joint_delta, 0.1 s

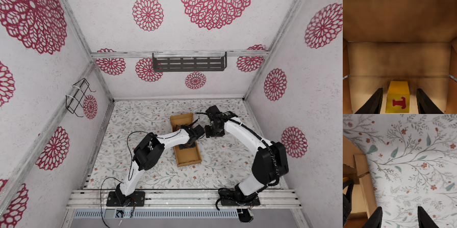R joints 22 93 76 -61 4 18, 321 -188 133, 24 1 -97, 7 -100 1, 49. L joints -52 128 98 -51 -15 -61, 310 -33 25, 30 5 -95, 15 -99 -1, 49. Camera -126 41 891, 63 1 -78, -1 -100 -2

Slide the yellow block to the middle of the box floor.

R500500500500500500501 L500500485509494499499
